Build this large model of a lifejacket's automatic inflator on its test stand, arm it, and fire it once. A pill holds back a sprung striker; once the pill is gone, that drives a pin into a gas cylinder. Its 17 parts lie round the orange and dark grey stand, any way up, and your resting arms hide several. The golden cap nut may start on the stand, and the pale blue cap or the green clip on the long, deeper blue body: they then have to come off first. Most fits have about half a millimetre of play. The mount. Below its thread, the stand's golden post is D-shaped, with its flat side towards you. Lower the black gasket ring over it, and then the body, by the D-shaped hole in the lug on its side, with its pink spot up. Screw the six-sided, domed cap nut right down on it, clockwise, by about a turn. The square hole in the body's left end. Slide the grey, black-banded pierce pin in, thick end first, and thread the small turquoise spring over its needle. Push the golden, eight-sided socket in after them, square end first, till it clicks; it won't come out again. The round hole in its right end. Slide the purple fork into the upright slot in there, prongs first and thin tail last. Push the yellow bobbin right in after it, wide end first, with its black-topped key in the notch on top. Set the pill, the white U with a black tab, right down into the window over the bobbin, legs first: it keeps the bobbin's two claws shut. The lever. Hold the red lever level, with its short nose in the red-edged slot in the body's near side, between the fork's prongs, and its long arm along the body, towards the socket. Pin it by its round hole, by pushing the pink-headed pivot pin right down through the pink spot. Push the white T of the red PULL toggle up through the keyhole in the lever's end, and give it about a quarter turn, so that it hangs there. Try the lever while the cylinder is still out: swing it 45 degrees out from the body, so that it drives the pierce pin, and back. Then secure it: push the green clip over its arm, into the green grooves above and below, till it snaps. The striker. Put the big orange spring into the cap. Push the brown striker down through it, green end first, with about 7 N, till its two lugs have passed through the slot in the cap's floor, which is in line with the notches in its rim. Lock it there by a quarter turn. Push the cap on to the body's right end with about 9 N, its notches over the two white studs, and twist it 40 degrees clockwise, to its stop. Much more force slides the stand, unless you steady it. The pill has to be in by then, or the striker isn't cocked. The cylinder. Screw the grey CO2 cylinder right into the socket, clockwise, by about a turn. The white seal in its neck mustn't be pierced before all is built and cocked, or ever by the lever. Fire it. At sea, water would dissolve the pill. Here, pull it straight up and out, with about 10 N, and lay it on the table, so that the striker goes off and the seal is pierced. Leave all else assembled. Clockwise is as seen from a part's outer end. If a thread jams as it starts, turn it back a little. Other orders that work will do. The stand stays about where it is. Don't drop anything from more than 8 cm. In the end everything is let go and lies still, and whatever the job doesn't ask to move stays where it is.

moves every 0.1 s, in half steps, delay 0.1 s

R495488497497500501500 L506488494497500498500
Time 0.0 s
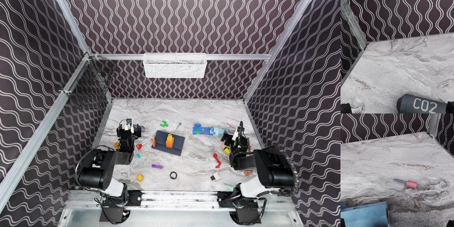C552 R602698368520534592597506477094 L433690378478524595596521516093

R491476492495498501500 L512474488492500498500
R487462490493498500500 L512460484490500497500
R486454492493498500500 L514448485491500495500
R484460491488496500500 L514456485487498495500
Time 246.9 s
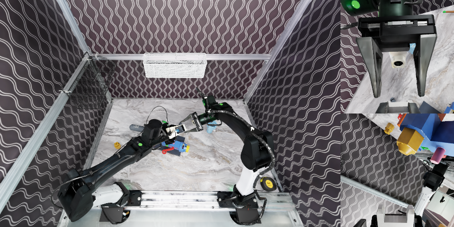C552 R521664357409537481536549421054 L513657351574535557536551422019

R538476499
R538476499
R543484493510496494500
R550490485523494485500
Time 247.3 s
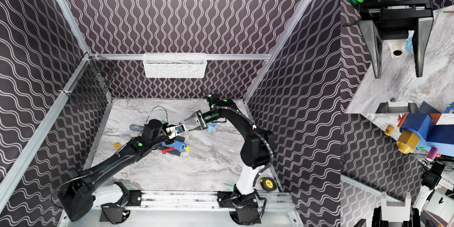C552 R526663358409538481537550422054 L513657351574535557536551422019

R557498482532492477500
R562500481539492469500
R565492480546492469500
R569488478550490467500
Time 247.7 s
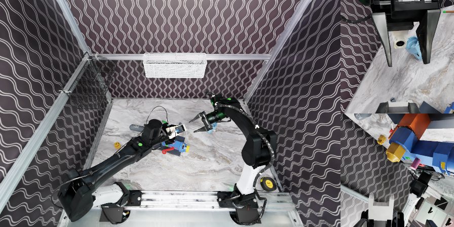C552 R533665358415549483545554429054 L513657351574535557536551422019

R569492478550490467500 L501506498492506505490
R570504479546490465500 L502510497488512509490
R570512479543492463500 L505512491482520515490
R571512481545492464500 L508510486481524517490
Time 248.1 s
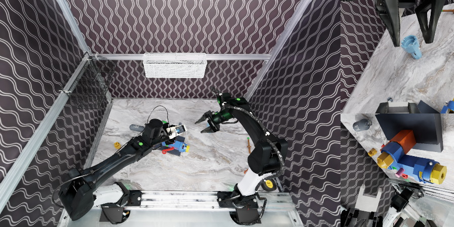C552 R543664355425566493559561447054 L513658351575540553532548418019

R571508486547492463500 L508510482479528520490
R570506492549492464500 L508518475475532523490
R569504497549492464500 L507524472472534523490
R571506498549492464500 L505526468470534524490
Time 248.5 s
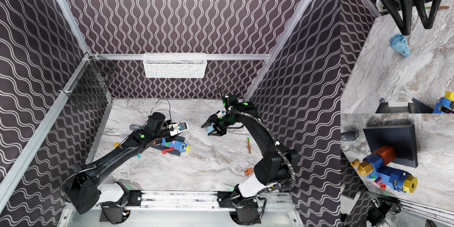C552 R552666352437578504571559462054 L516659351577550540519543412019

R572506500550492462500 L503528463470536524490
R572504500552490463500 L502526462470536524490
R571502502552490463500 L500526461470536524490
R570500504552492463500 L498524460468534523490
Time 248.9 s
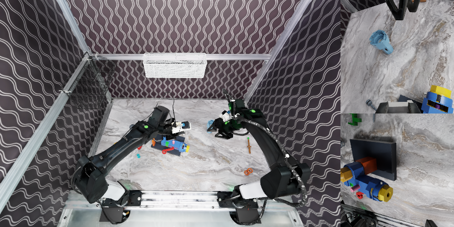C552 R561667350450585518582553477054 L518661350575561523502533406019

R569500506552492463500 L494524459469532521490
R567498509551492465500 L492522458470530519490
R553494513541494473500 L488518461475524515490
R534490518530496481500 L490516462476524514490
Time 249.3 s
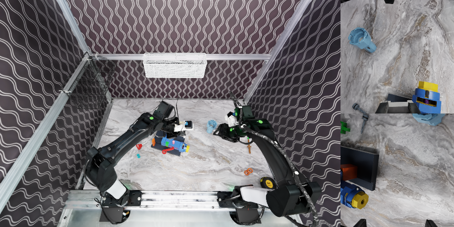C552 R569669348462587533590543491054 L520664348571569508488524404019

R519488518520498489500 L490514462475524515490
R512490514516500493500 L494512462473526514490
R510492511512502495500 L496512460472526516490
R509492508511502497500 L491514455470526515490
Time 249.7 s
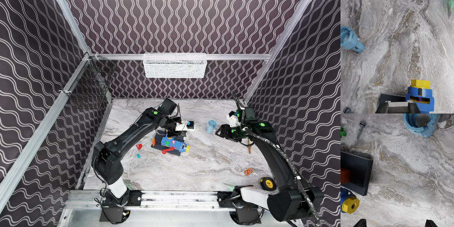C552 R571668349465586536592540494054 L521665347567574498479516404019

R508490507508502498500 L490512454470526515490
R506490506507502500500 L486516457474520513490
R502494504 L487516460477516507490
L487518460481510505490
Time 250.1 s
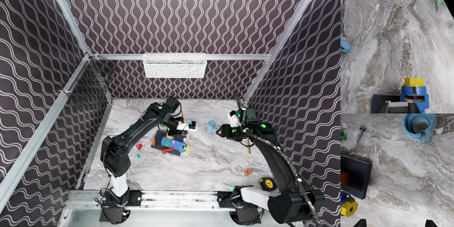C552 R572667350466585540592539495054 L521668346562578489471509405019

L491518464482508503490
L491522467482508503490
L493518468483508502490
L494512471486508501490
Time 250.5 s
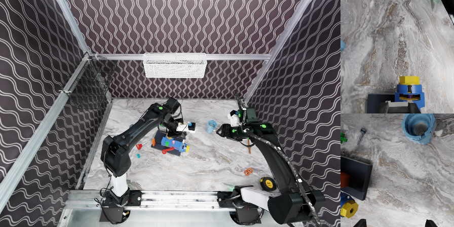C552 R572667350466585540592539495054 L520669345561578487470508405019

L494510471486508501490
L496508472486508501490
L496508472486506501490
L496508472486506501490
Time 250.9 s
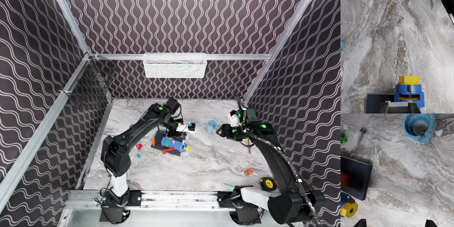C552 R572667350466585540592539495054 L520669345561578486470508405019

L495508474486506501490
L494506478487504502490
L495506485492502502490
L495504492
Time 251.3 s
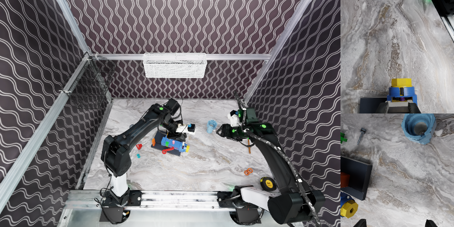C552 R572667350466585540592539495054 L520670342561577481467502405019

L498502496
hold
hold
hold
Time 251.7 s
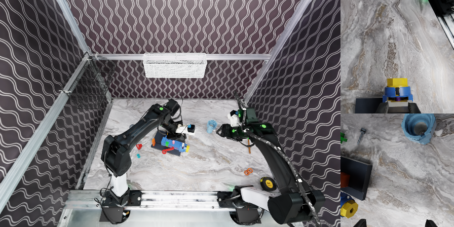C552 R572667350466585540592539495054 L520671341560577480467501406019

L498504503
L497510505
L498512508
L499512509
L502510513505500496490
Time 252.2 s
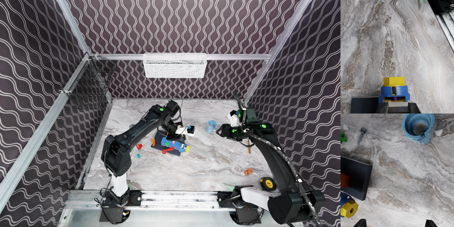C552 R572667350466585540592539495054 L519673340559578478467499406019

L502510513505500496490
L502508513506500494490
L505510512506500494490
L503508511506500494490
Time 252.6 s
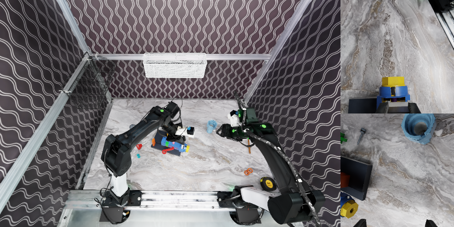C552 R572667350466585540592539495054 L519676340559577477466498406019

L504502514508498495490
L502496513508498495490
L502492513508498495490
L502490513506498497490
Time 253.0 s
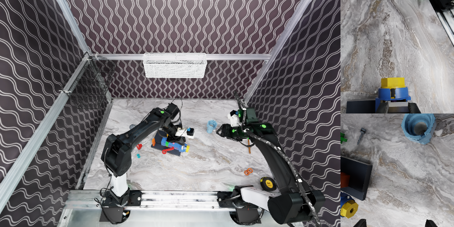C552 R572667350466585540592539495054 L519678340560577477466499406019

L500488512506498497490
L500488512506498497490
L500488512506498497490
L499490509506498497490
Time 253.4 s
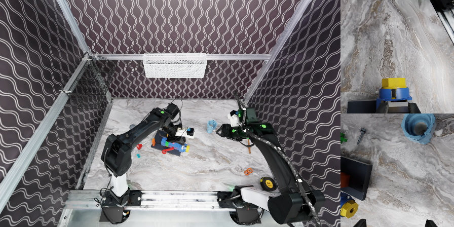C552 R572667350466585540592539495054 L519677340560577478466499406019

L499490509
L500490504
L499492502
L497492501
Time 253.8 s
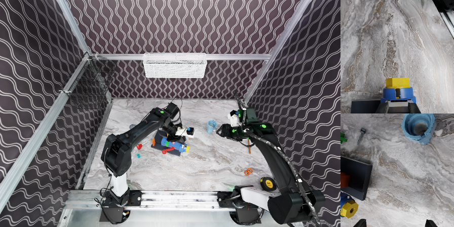C552 R572667350466585540592539495054 L520677342561576479466501406019

L497494501
hold
hold
hold
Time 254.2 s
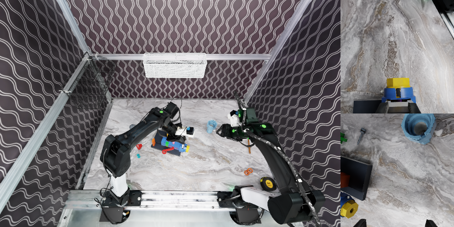C552 R572667350466585540592539495054 L519676342562576480467503406019

hold
L499508502
L501514503
L500516504
L499520502
L499522502
L499526502
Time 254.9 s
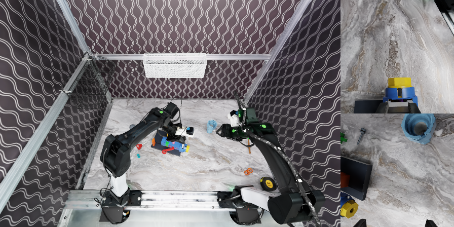C552 R572667350466585540592539495054 L520677342562576481467503406019

L500528500
L500526500
L498528499
L501534498
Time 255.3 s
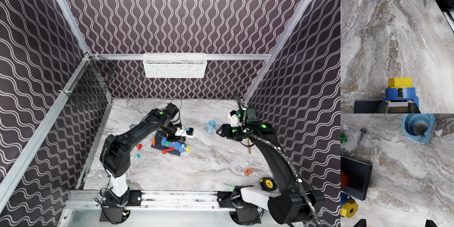C552 R572667350466585540592539495054 L520678342563576481467504406019

L499540497
L500500500500500500490
hold
hold
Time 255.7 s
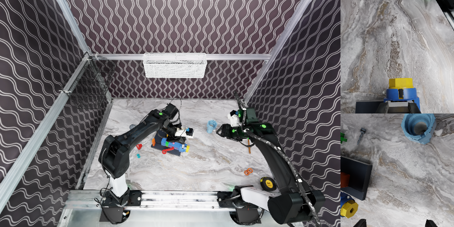C552 R572667350466585540592539495054 L520678342564575482467506406019

hold
L500508500
L502514501
L503520502
L503522502
L503528499
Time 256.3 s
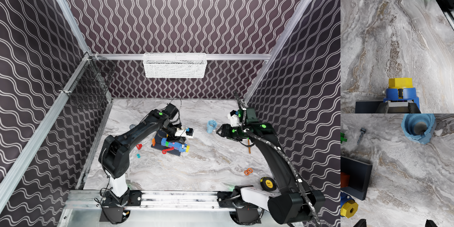C552 R572667350466585540592539495054 L520678342563575482467506406019

L503534499
L502536497495500504490
L502542497494500506490
L502548497494500506490
